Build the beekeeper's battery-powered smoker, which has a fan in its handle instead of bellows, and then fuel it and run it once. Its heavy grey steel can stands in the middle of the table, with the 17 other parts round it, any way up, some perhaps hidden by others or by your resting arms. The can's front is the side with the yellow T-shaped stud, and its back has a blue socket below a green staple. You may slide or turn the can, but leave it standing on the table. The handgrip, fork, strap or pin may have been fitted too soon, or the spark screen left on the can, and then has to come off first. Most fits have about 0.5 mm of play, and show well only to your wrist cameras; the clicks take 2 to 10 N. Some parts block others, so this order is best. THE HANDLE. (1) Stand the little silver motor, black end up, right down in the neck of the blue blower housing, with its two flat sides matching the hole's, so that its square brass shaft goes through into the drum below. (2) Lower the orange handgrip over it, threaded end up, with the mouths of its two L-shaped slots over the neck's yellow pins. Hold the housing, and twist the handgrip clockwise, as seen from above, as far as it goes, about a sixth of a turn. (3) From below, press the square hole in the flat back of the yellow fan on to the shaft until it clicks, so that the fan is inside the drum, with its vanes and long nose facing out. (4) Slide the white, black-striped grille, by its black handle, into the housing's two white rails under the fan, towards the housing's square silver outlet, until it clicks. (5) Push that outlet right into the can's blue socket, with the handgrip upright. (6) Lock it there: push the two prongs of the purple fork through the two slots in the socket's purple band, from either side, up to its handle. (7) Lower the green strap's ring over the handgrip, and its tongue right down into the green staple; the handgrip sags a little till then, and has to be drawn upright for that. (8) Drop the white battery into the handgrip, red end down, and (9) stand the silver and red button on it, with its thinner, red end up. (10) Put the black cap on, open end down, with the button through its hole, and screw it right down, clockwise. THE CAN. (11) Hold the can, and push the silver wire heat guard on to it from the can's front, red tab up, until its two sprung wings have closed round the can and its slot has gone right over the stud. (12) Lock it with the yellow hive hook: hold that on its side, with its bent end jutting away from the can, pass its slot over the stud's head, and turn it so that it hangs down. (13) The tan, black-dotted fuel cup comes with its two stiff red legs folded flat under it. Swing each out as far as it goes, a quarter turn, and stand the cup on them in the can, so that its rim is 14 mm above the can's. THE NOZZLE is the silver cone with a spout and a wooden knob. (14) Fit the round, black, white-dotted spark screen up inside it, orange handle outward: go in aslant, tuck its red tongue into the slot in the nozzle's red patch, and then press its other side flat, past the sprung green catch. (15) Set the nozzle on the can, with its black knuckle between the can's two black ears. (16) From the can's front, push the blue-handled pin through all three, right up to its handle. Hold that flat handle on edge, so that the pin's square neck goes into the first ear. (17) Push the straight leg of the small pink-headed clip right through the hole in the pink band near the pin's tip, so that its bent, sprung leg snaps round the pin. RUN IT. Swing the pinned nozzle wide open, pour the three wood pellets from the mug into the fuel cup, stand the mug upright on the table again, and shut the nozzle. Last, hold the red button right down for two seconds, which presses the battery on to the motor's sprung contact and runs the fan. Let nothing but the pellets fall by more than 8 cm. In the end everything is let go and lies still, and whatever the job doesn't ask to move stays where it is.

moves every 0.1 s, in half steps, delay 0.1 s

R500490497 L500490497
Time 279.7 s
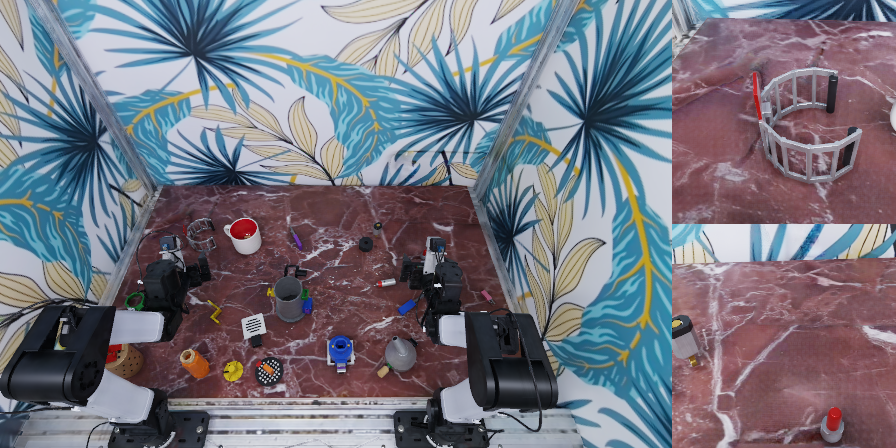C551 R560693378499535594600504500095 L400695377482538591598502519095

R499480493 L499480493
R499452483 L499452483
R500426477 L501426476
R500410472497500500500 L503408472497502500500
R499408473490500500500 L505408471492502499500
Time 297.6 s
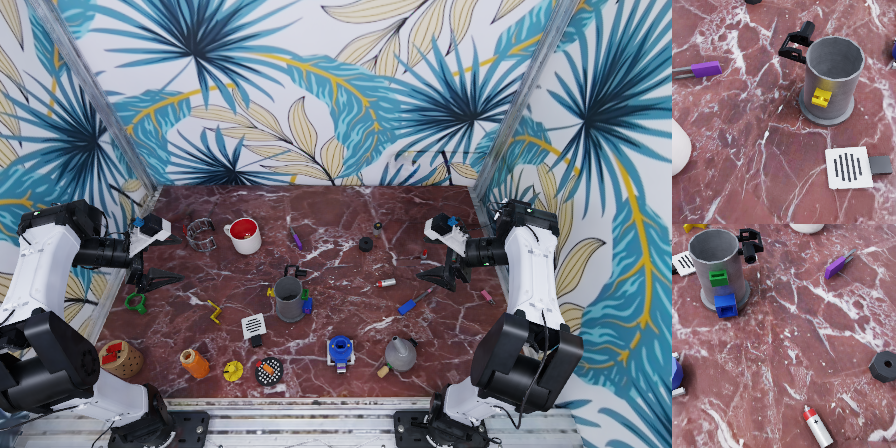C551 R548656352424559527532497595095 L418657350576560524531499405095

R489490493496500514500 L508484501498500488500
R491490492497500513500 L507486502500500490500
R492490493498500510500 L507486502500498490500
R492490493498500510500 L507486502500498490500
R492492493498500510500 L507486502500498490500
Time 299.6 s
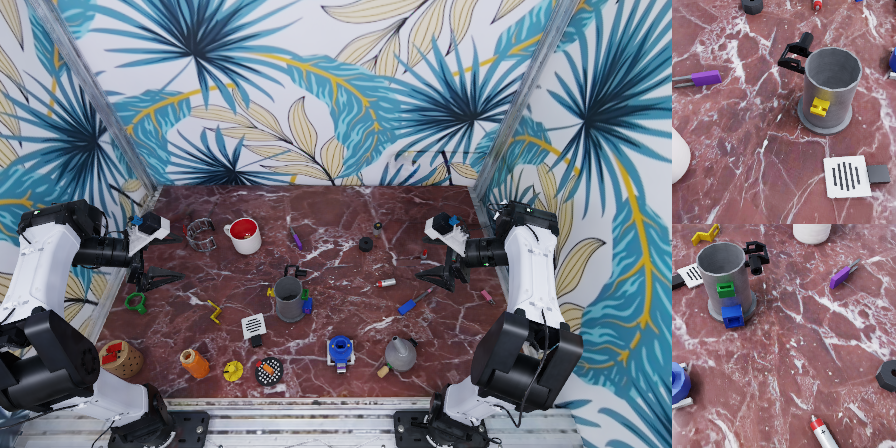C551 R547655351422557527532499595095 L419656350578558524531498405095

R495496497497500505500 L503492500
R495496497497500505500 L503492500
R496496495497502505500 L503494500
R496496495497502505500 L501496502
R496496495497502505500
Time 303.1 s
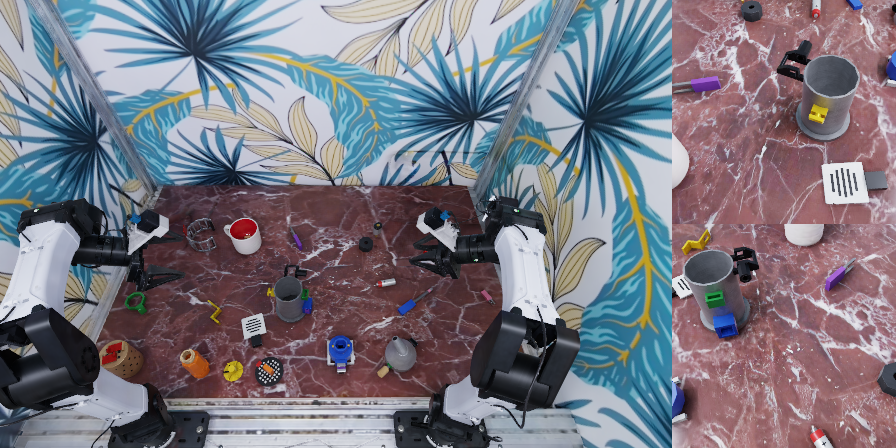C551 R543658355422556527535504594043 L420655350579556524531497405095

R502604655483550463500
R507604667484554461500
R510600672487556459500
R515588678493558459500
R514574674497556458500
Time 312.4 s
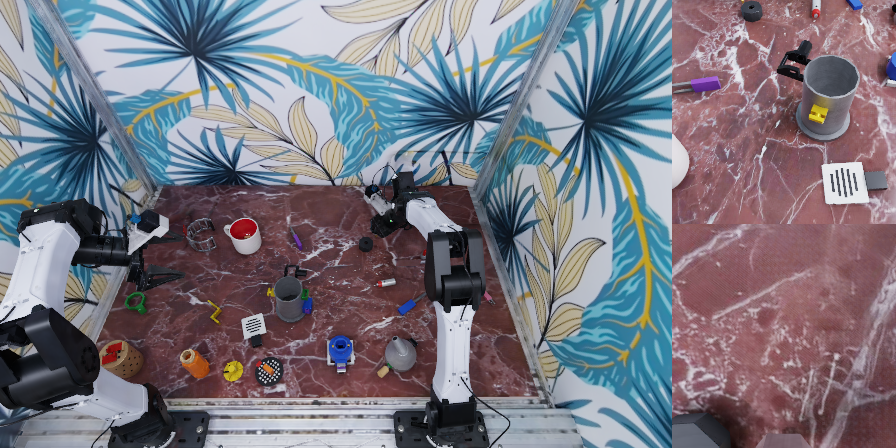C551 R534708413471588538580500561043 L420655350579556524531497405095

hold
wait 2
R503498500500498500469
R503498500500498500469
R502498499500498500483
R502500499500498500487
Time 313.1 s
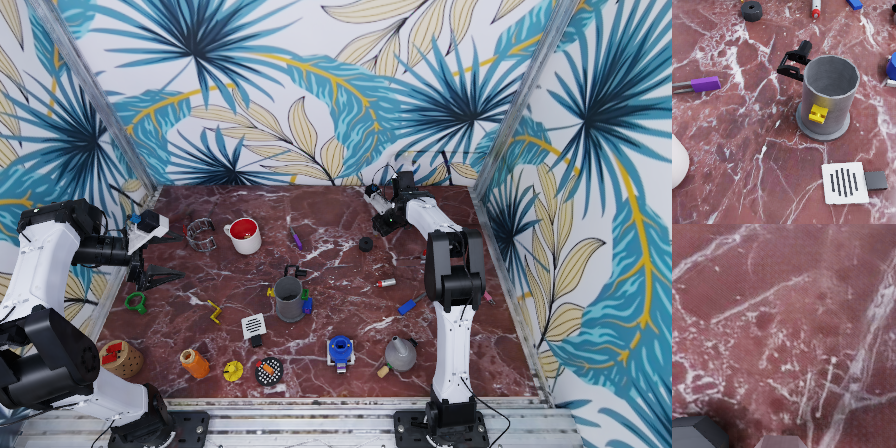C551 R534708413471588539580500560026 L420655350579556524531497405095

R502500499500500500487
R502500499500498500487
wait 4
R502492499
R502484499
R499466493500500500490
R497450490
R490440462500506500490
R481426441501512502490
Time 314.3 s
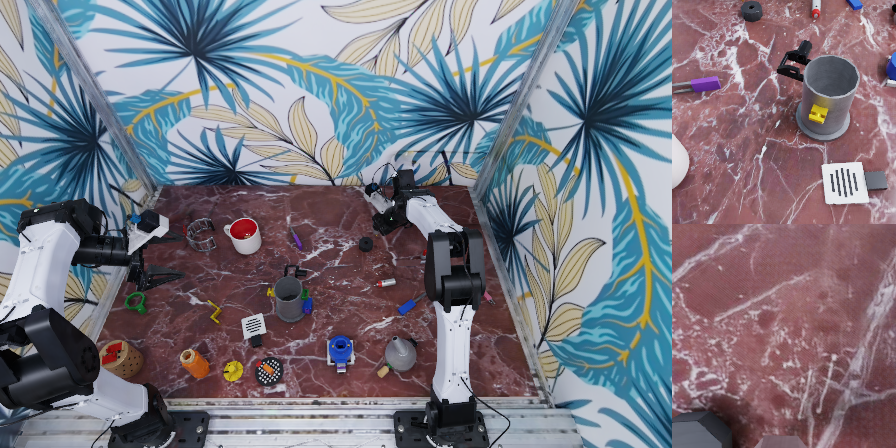C551 R534707413471588538580500561026 L420655350579556524531497405095

R468424403504520502490
R460428381506526501490
R457440367507532502490
R460450371508536501490
R464456372510540502490
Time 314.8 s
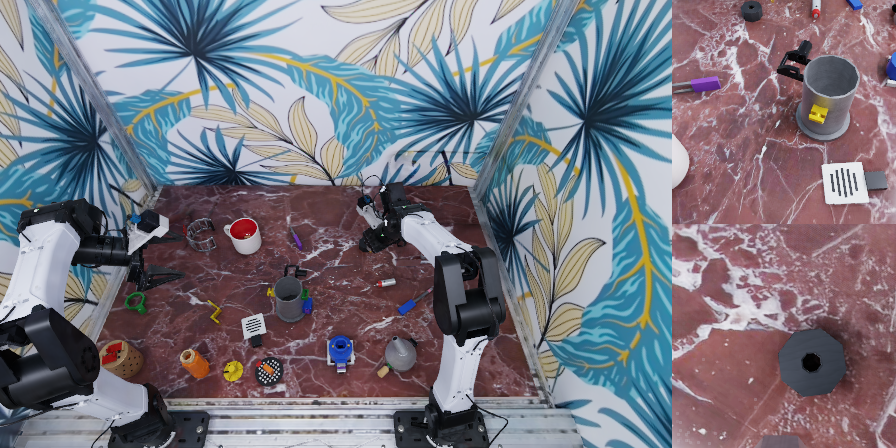C551 R527699392475590537584501554026 L420655350579556524531497405095

R466458373510542502490
R469460373508544504490
R471464372508544504490
R474470369507546502490
R480476364503548500490
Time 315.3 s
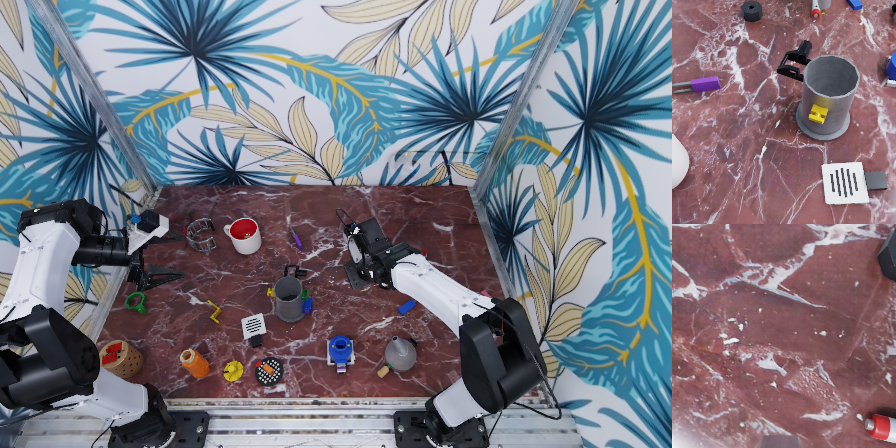C551 R514692361482589543592500539026 L420655350579556524531497405095

R486480362502550499490
R493484361502552499490
R504490371500552497490
R511494383502552496490
R523500417503548495490
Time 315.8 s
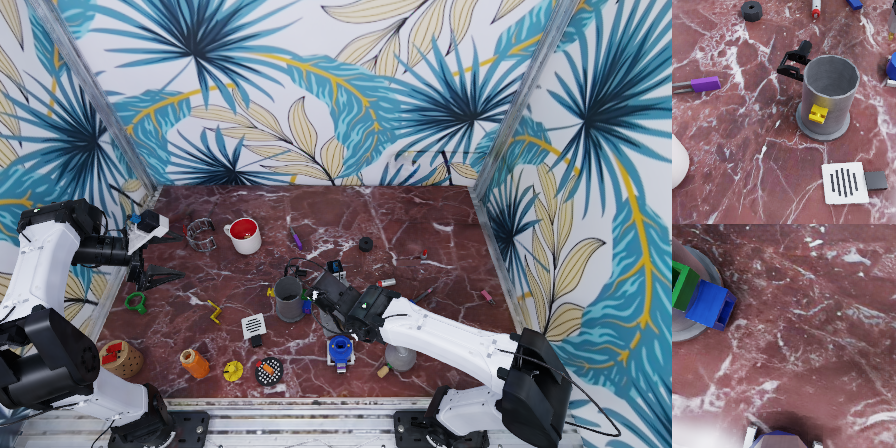C551 R503688332488589544597501524026 L420655350579556524531497405095

R526500446507542497490
R528502480509532498490
R527506501510524497490
R525506508510516497490
R523508507508510494490
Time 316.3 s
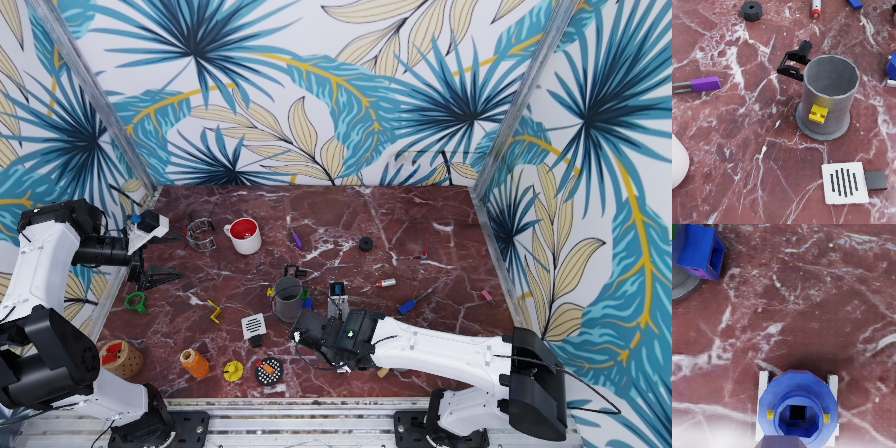C551 R503689321495589544600502508026 L420655350579556524531497405095

R522508505508508494490
R519508505508506494490
R519506505508504494490
R522506505508504494490
R522504505508504494490
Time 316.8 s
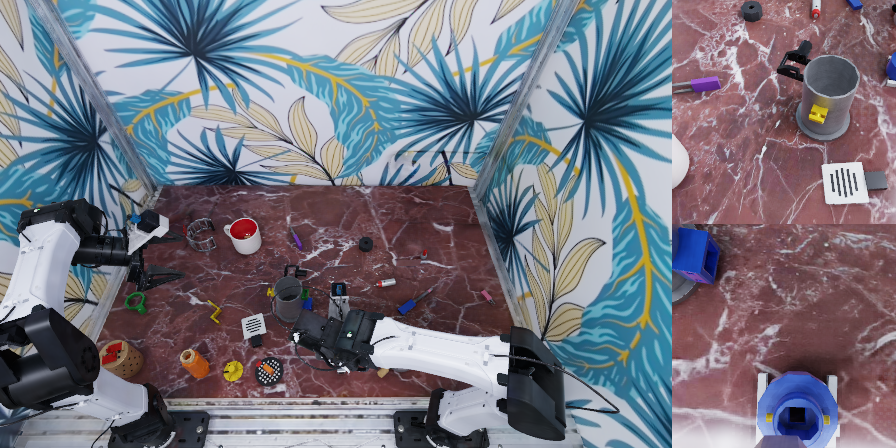C551 R503690322496589545600502505026 L420655350579556524531497405095

R522504505508504494490
R521502506508504494490
R521502506508504494490
R521502506508504494490
R521502506508504494490
R521502506508504494490
R518502503506504495490
R513498503505502496490
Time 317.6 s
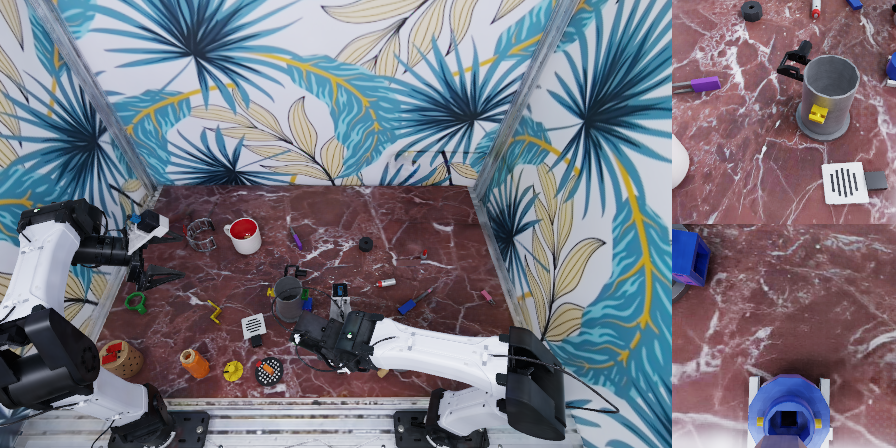C551 R505691322498589546600500504026 L420655350579556524531497405095

R507496502
R506496501
R504496499
R504496499
R504496499
R504496499
R504496499
R503496497
R503498497
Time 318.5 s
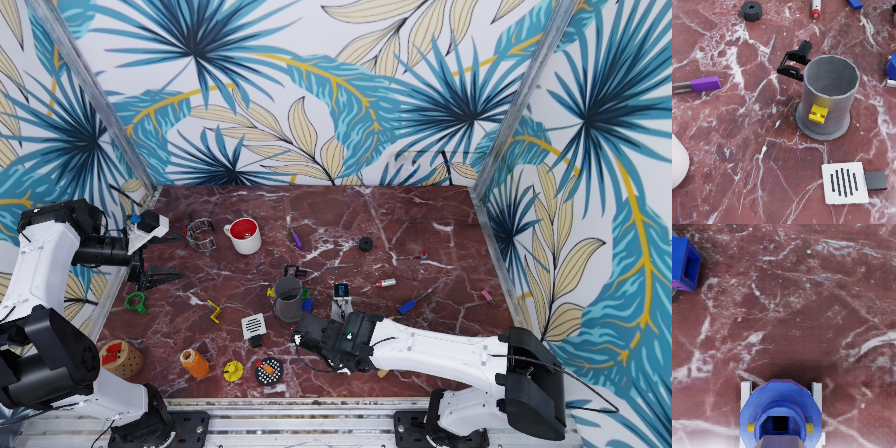C551 R506691323500588548600499504026 L420655350579556524531497405095

hold
hold
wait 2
R501508502
R500518503501500502490
R497522503
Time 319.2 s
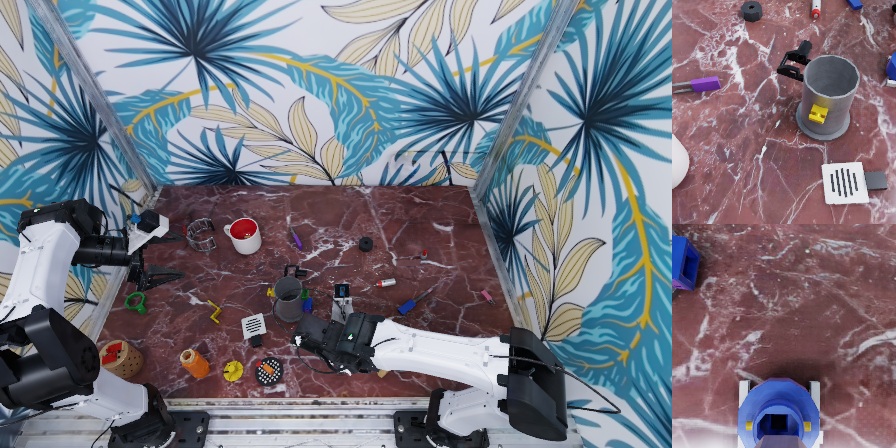C551 R506691322500588548600498504026 L420655350579556524531497405095

R494518505
R489514506
R491516505
R493520503
R494520505
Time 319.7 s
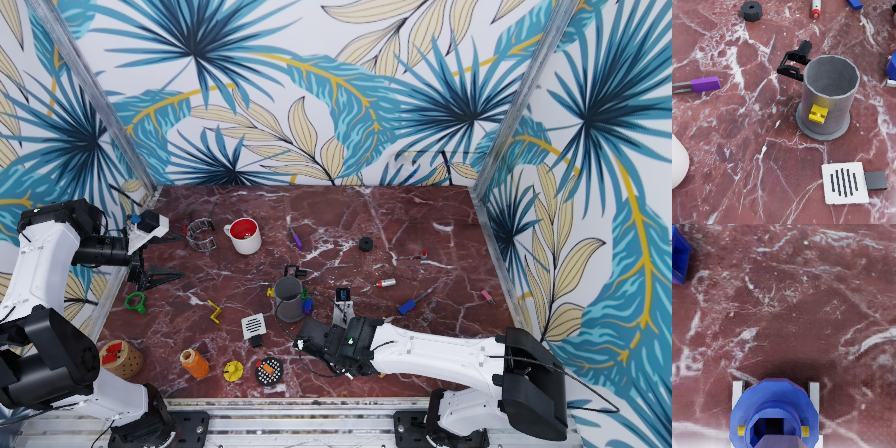C551 R507695322499588548600499504026 L420655350579556524531497405095

R491514505
R491510505
R491508505
R494508505
R495508504
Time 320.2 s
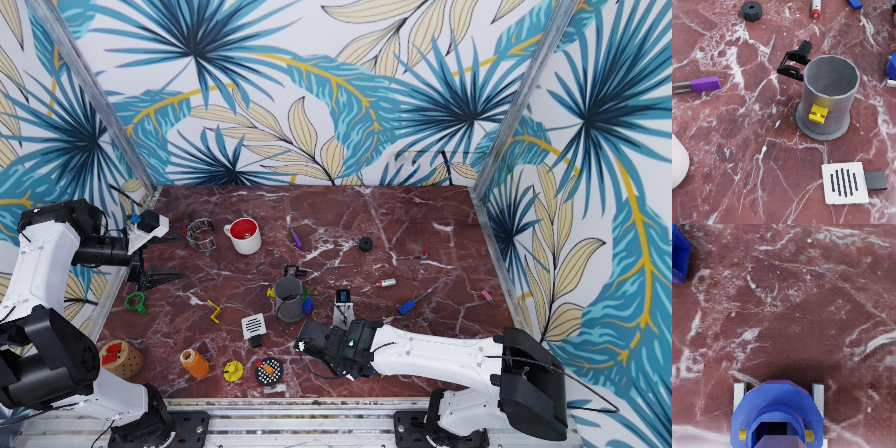C551 R506696322498587548600500504026 L420655350579556524531497405095

R495508504
R497508503
R497508503
R497508503
R497508503
R497508503
R497508503
R497506503
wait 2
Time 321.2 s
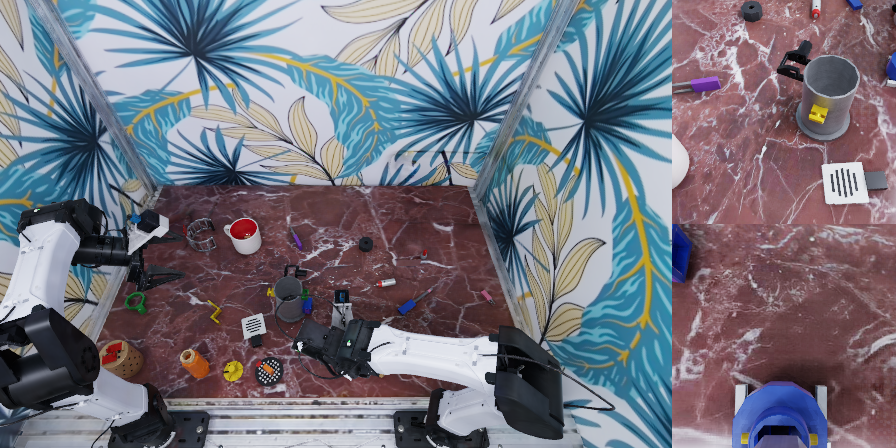C551 R506697322499588548600499504026 L420655350579556524531497405095

hold
hold
L512508496507504499500
L524516491513508500500
L550532480528516500500
L572538475545524502500
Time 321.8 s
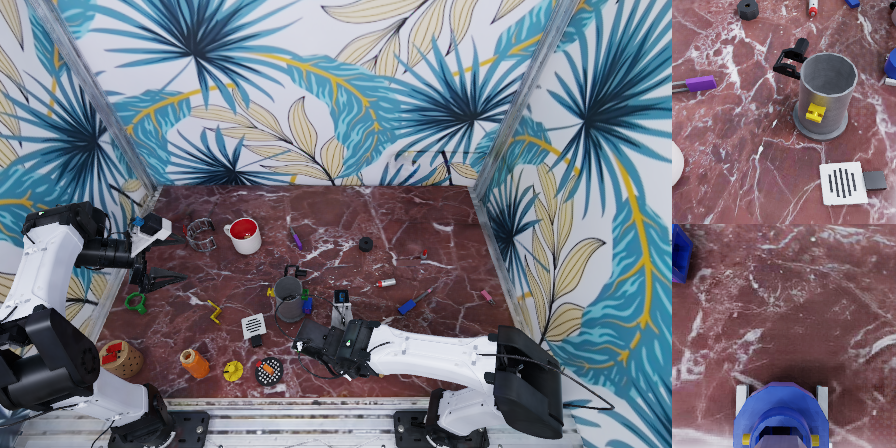C551 R505697322499588548600499504026 L421658349580556523529497404095

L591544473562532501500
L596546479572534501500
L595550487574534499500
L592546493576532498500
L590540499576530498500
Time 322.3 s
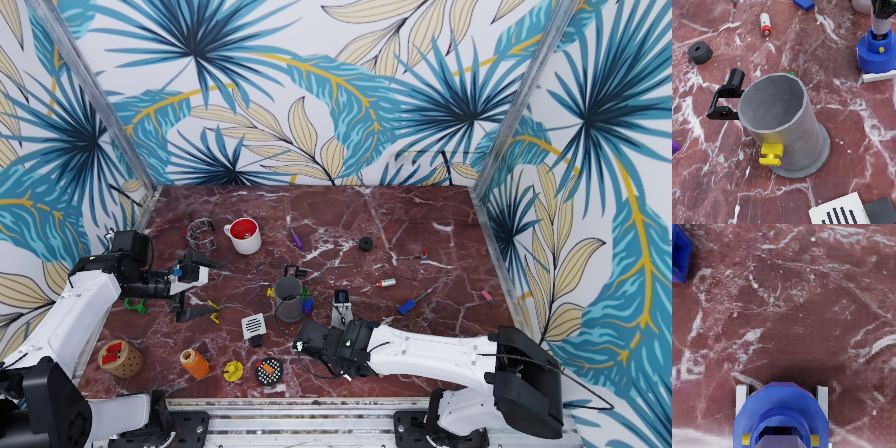C551 R505697322499588548600499504026 L441672339585550519506526404095

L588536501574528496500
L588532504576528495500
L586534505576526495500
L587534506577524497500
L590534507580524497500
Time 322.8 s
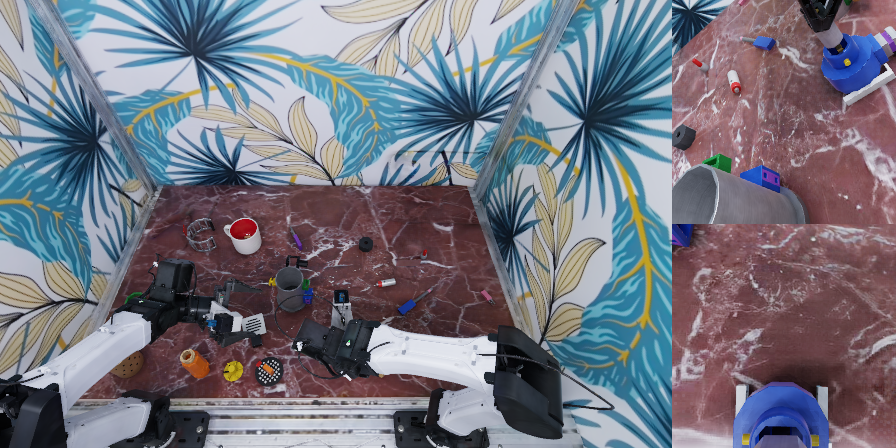C551 R505697322499588548600499504026 L458683331590542512485555418095

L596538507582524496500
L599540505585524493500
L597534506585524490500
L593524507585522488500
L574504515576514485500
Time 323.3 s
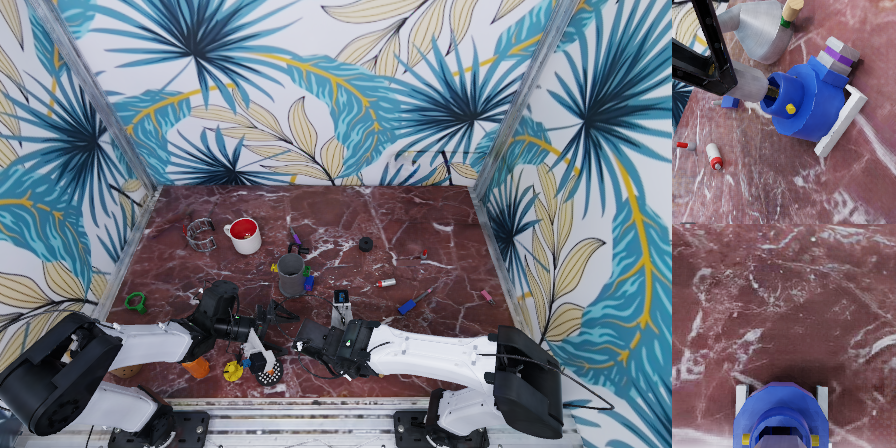C551 R505697322499588548600499504026 L479700323592540501466580451095

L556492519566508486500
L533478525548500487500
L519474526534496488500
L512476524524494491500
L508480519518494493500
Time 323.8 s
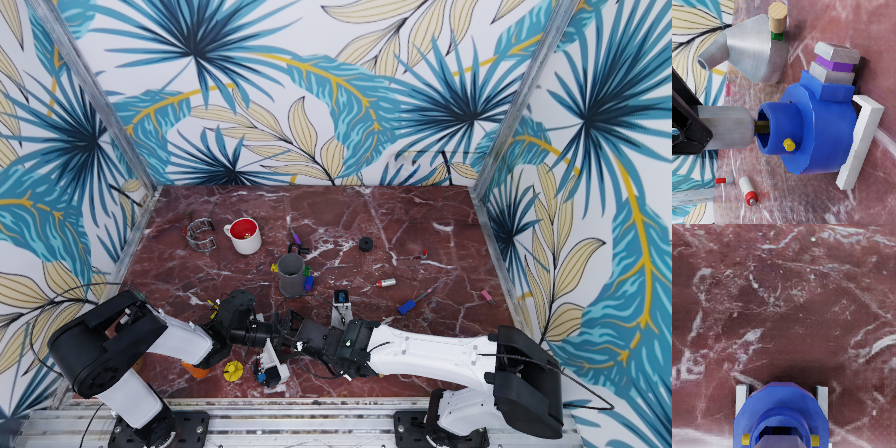C551 R505697322499588548600499504026 L487702323593536503466591475095

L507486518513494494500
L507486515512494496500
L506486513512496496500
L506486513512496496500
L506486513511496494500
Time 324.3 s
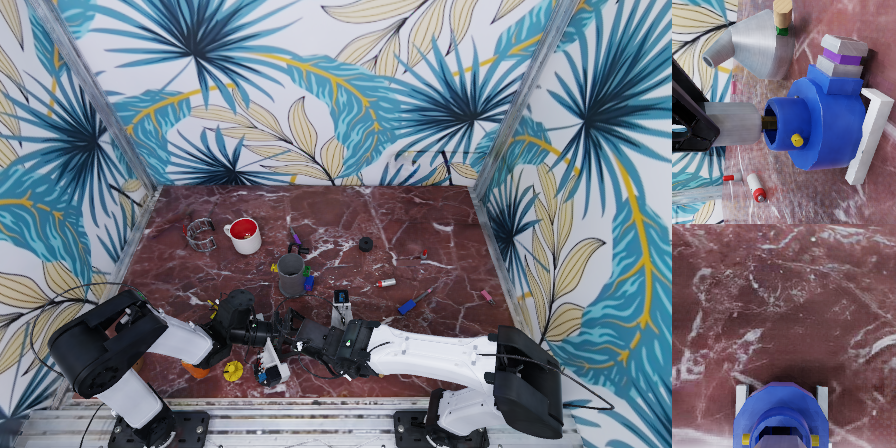C551 R505697322499588548600499504026 L487702324594535504467592477095

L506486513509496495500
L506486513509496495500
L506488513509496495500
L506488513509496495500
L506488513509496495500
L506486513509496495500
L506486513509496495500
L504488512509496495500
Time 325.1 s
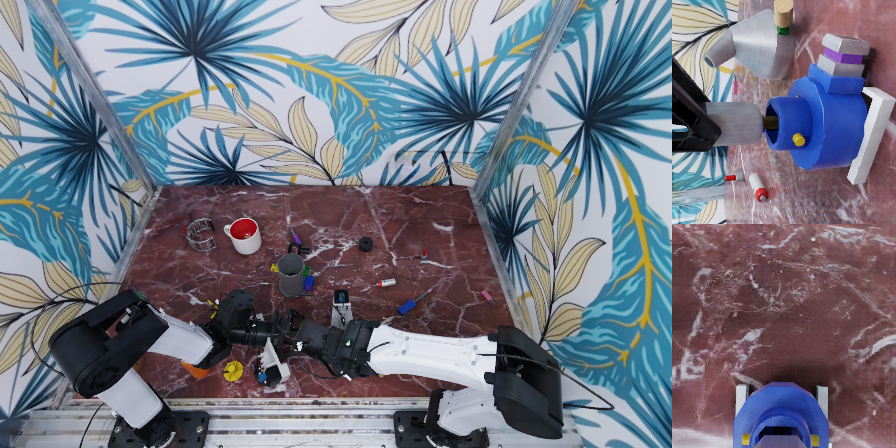C551 R505697322499588548600499504026 L487701324594534504467592478095

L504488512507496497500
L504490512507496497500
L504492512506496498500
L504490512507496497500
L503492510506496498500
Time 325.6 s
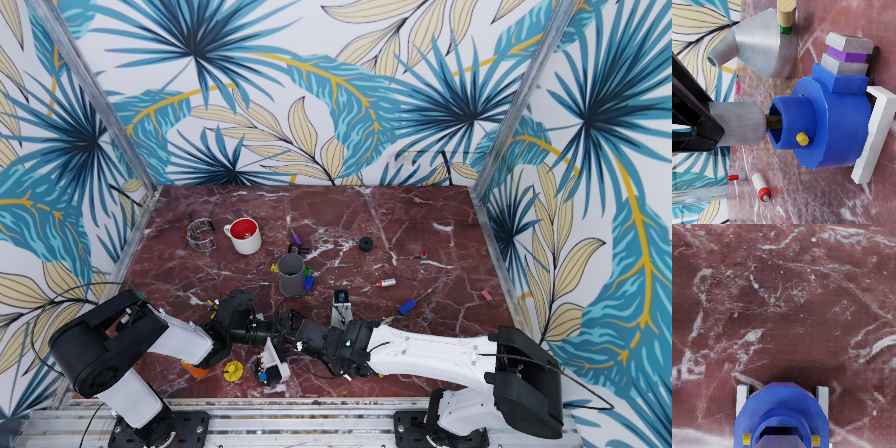C551 R505697322499587548600499504026 L487701324594534505468592479095

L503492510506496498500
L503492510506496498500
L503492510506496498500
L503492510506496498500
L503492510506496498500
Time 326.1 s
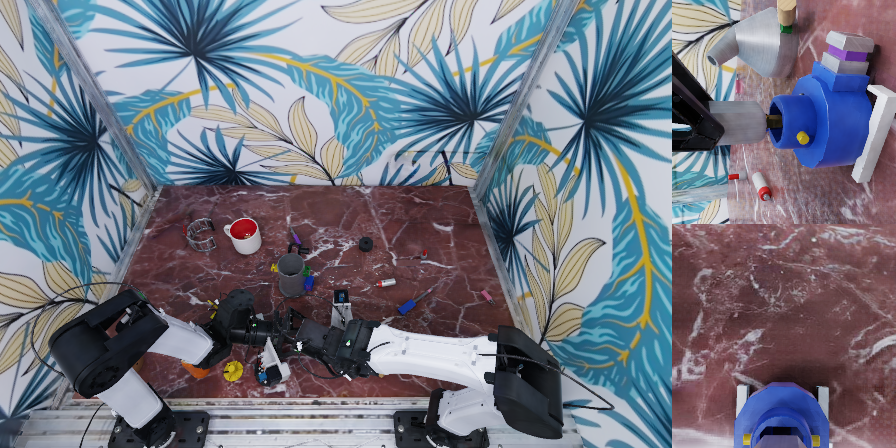C551 R505697322499587548600499504026 L487701324594534505468592479095

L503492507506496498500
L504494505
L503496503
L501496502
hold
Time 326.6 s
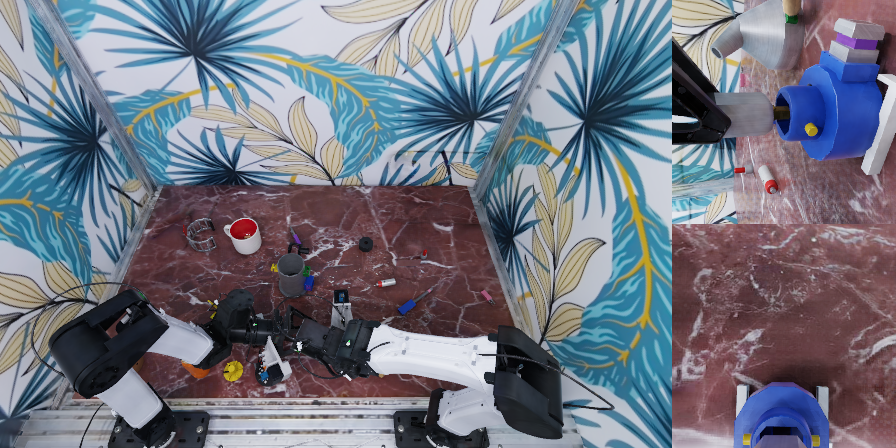C551 R505697322499587548600499504026 L488700325594533508469593481095

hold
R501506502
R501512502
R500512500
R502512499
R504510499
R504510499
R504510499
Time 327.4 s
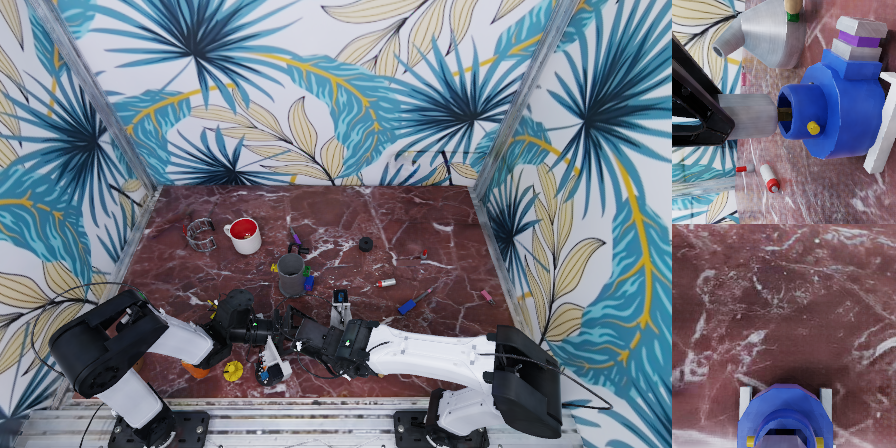C551 R505697323498587549600500504026 L488700326594533508469593481095

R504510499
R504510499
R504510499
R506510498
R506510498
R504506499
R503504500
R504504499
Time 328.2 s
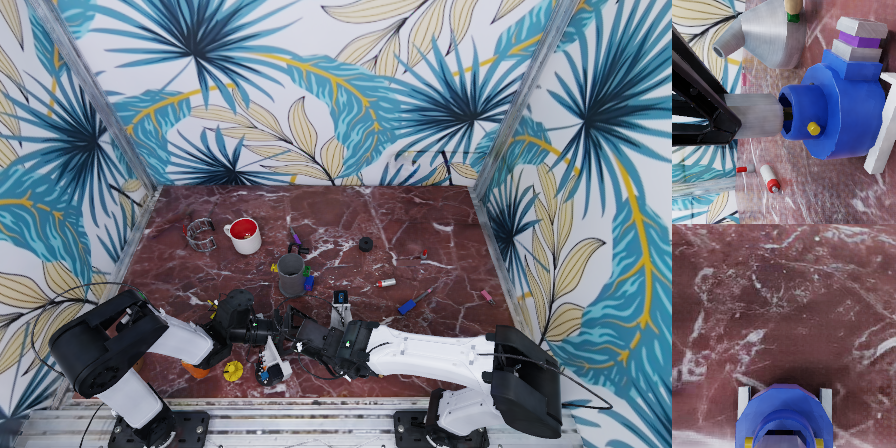C551 R505698322498587549600500504026 L488700325594533508469593481095

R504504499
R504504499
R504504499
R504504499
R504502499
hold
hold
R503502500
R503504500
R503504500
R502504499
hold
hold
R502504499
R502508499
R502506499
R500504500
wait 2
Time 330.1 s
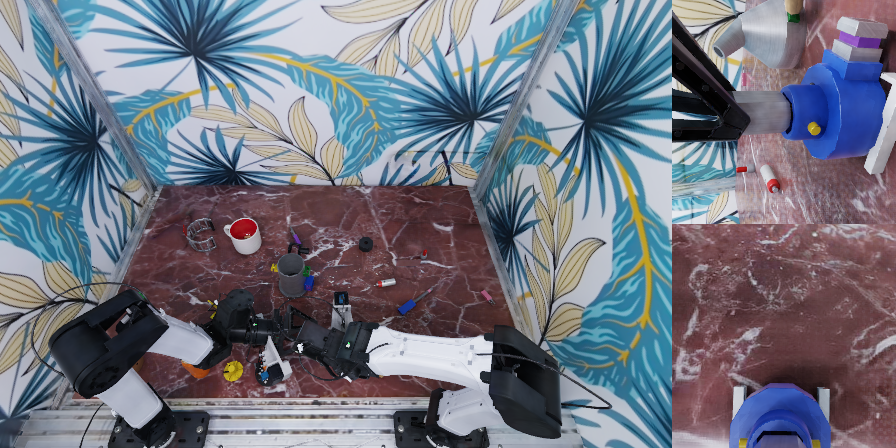C551 R505699322498587548600499504026 L488700326594533508469593481095

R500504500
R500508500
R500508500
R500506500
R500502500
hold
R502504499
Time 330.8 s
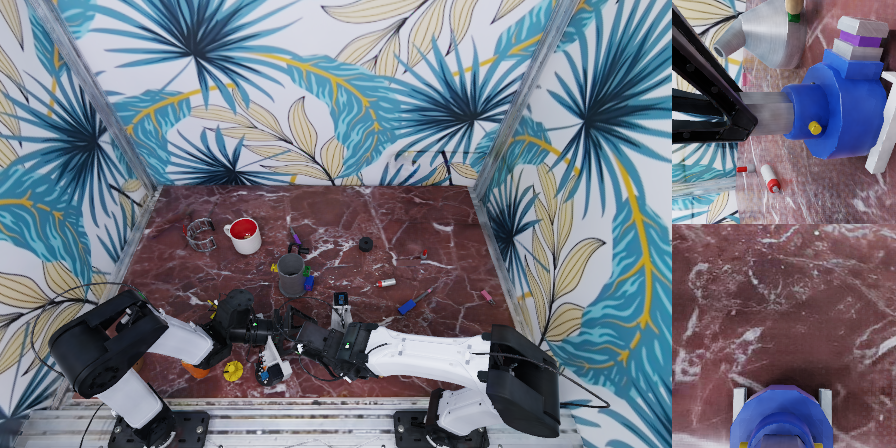C551 R505700322498587549600499504026 L488700326594533508469593481095

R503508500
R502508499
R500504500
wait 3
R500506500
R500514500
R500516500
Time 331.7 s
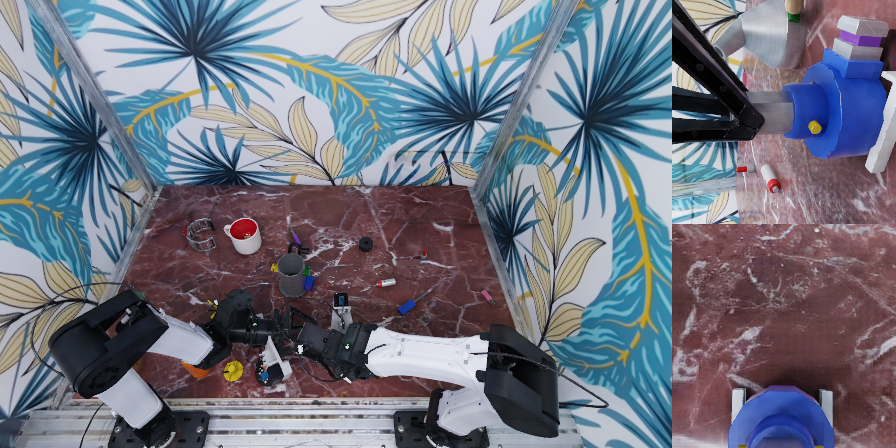C551 R505701322498587549600499504026 L488700326594533508469593481095

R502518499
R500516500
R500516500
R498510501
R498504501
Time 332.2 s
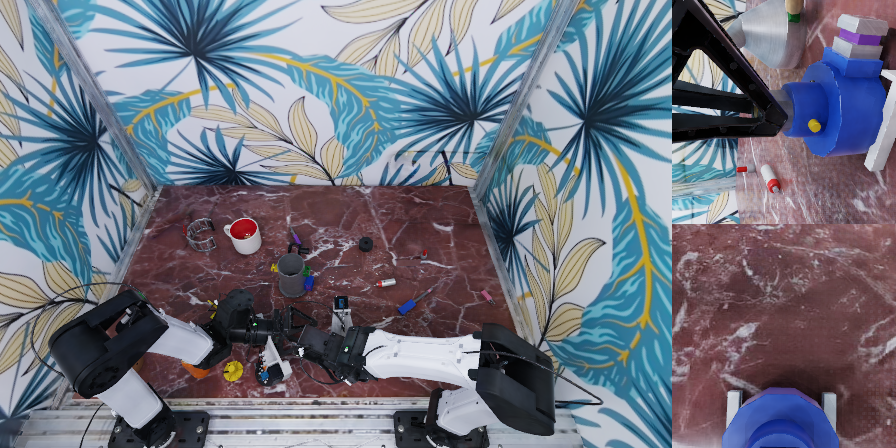C551 R506704322499587548600499504026 L488700326594533508469593481095

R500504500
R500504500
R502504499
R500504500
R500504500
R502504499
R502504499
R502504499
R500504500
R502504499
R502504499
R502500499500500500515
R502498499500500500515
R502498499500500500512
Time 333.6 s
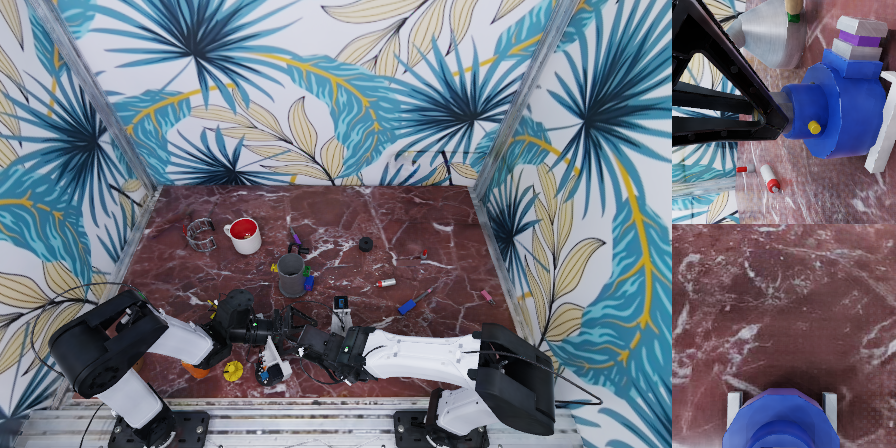C551 R505704322498587549600500504033 L488700325594533508469593481095

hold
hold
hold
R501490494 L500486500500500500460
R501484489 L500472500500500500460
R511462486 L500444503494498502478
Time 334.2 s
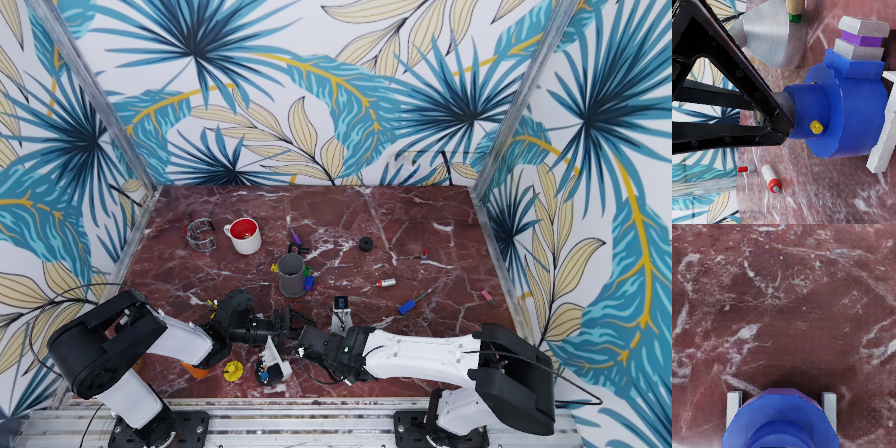C551 R506704322499587548600499504039 L488699325594532508470593481066

R517438486 L499430506487494503500
R537408498 L495434517471484508500
R557392510501502502500 L489452524453476512500
R587384525 L478490530433464518500
R607384534498502494500 L471512534420456521500
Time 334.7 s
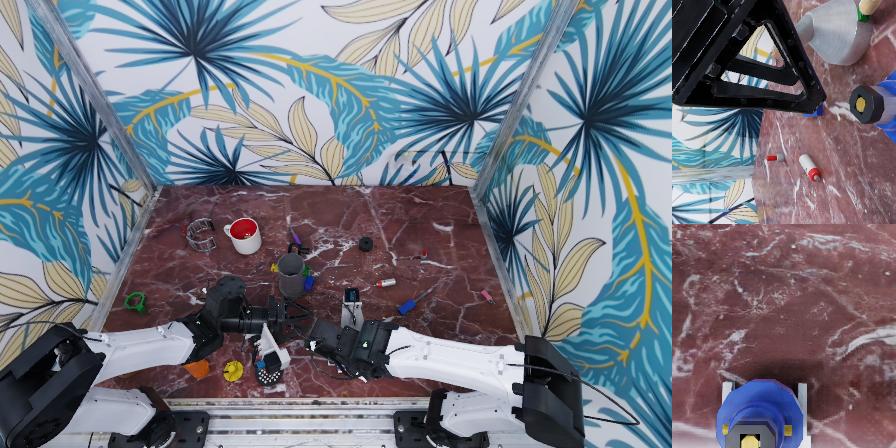C551 R512691323497586550600502502039 L488683327594532511472592472055

R615386533495498491500 L463522537412448522500
R611388529492492491500 L457516542413442519500
R605392525491488492500 L453508541415438515500
R600394525489484493500 L452504536416434514500
R588400519491482495500 L447502530418432513500
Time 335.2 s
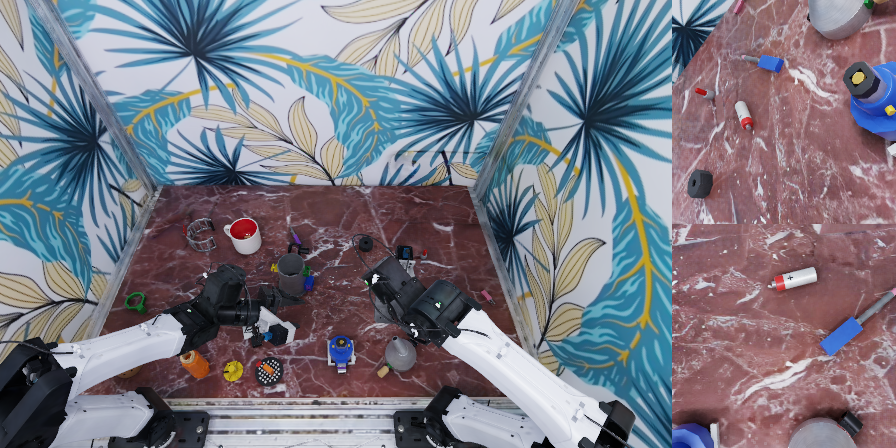C551 R534670333503585552600501492039 L482685331586547518478567429055

R574406518492478496500 L445502527419430511500
R544434510492476499500 L438500522421428510500
R522456505490476500500 L436500516422426509500
R499478496493478503500 L432496511427424508500
R486486496497480505500 L428494507429422508500
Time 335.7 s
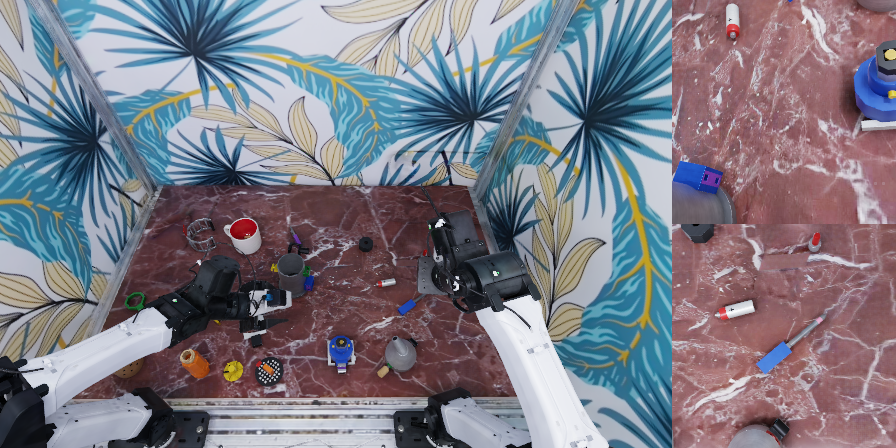C551 R552652339507587549600497492039 L472684335573564525514521403055

R483490495499486506500 L426490501432420509500
R485488497501490507500 L422490496434418507500
R487488500502492506500 L419488489437416508500
R486486501503494507500 L415488484438414506500
R487486503503496507500 L413486475441412507500
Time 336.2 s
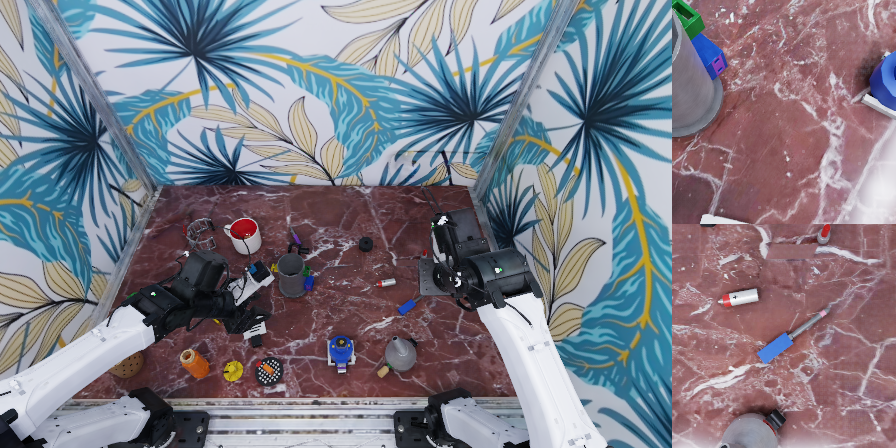C551 R552652338505588547600496498039 L460682333558577528558486420055

R487486503503496507500 L411484472444412507500
R487486503503496507500 L409482463448410509500
R487486503503496507500 L406480460449408510500
R487486503503496507500 L404480452452406511500
R487486503503496507500 L402478446453406512500
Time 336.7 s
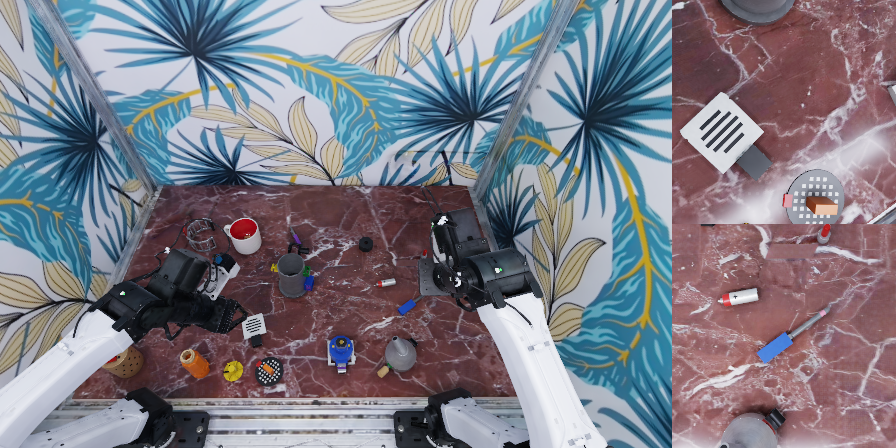C551 R552652338505588547600496498039 L446677328541587528589469467055

R490488503503496507500 L397478437456404512500
R491492502502496506500 L398474431460402514500
R496496501 L400486427460406517500
R497496503 L404494426461410521500
L417528436456428525500
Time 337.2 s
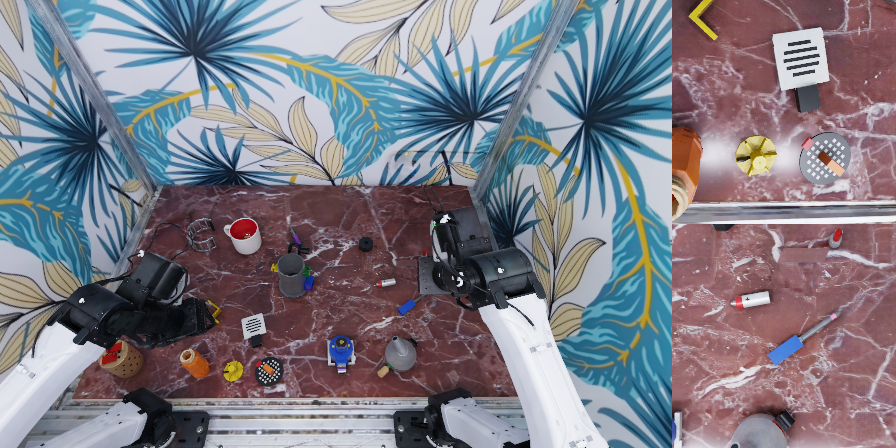C551 R551651338501588548600499500039 L431673317522594524592471527055

L433554446456442528500
L453572464459464526500
L466584474460478524500
L476564486474488519500
L482542497487494513500
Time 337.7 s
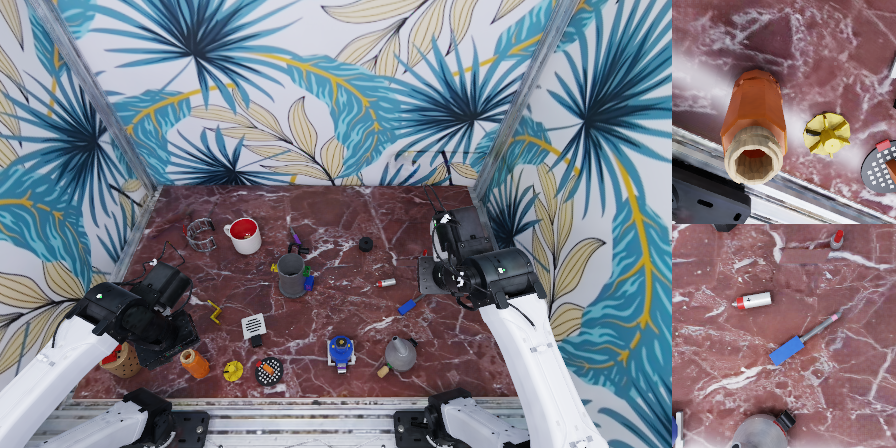C551 R551651338501588548600499500039 L423684309506600504582492556055

L486522501496496508500
L486512501498498507500
L485508497496498508500
L483504495496498508500
L484504493496498508500
